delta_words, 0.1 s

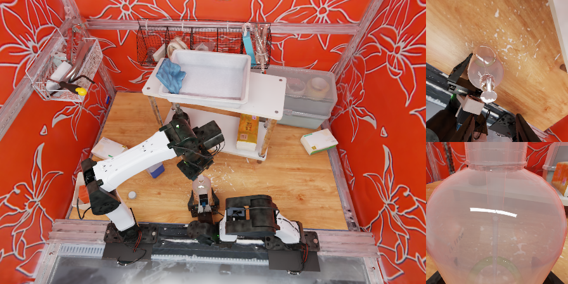R -46 881 335, -13 7 99, 99 0 13, 74. L -47 709 343, 13 99 8, 73 -15 67, 43. Camera 932, 0 84 55, 100 0 0

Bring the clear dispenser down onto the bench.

R close 41 L right 4 down 26 tipnear 2 cw 1 tipleft 5 close 5
